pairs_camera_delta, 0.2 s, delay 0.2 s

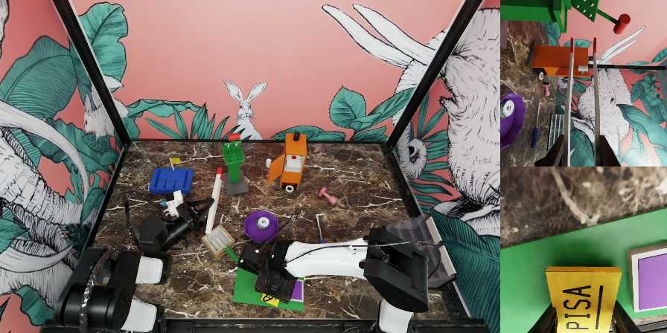R 67 369 824, -2 64 77, 93 29 -22, 49. L -114 113 813, 74 -53 41, -4 -64 -76, 32. Camera 887, 2 -64 -77

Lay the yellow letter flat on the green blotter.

R: rotation rx=+0.0 ry=-0.1 rz=+0.0 grip=+12 | L: position x=+0 y=+0 z=+0 grip=-2
